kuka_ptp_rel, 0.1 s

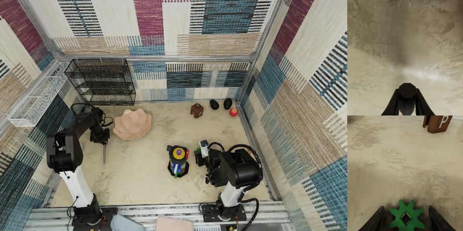R joints 10 96 7 61 -7 -4, 319 -232 15, 84 26 -47, 29 -96 0, 61. L joints 4 114 87 -60 -2 -7, 380 342 47, 2 3 -100, 21 -98 -3, 20. Camera -132 -73 893, 64 -1 -77, -3 -100 -1

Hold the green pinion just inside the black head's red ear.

R: PTP_REL {A1 -0.01, A2 -0.05, A3 0.03, A4 -0.06, A5 -0.01, A6 0.00}
L: GRIP(7.0)
